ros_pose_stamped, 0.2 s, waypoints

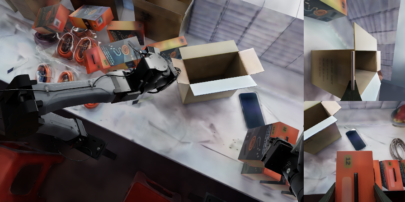R 205 -266 310, 64 0 -77, -1 -100 0, 51. L 357 65 196, 78 -41 -48, 33 -38 86, 2. Camera 2 -2 805, 32 15 -93, 43 -90 0
right_pose: {position: {x: 0.2049, y: -0.2661, z: 0.3096}, orientation: {x: 0.939, y: -0.004, z: 0.343, w: 0.001}}
right_gripper: {position: 0.0515}
left_pose: {position: {x: 0.3566, y: 0.0655, z: 0.1962}, orientation: {x: 0.774, y: 0.374, z: 0.306, w: 0.410}}
left_gripper: {position: 0.0018}

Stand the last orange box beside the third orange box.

right_pose: {position: {x: 0.2049, y: -0.2633, z: 0.2688}, orientation: {x: 0.947, y: 0.006, z: 0.322, w: 0.003}}
right_gripper: {position: 0.0103}
left_pose: {position: {x: 0.4053, y: 0.0777, z: 0.2279}, orientation: {x: 0.765, y: 0.373, z: 0.331, w: 0.408}}
left_gripper: {position: 0.0000}
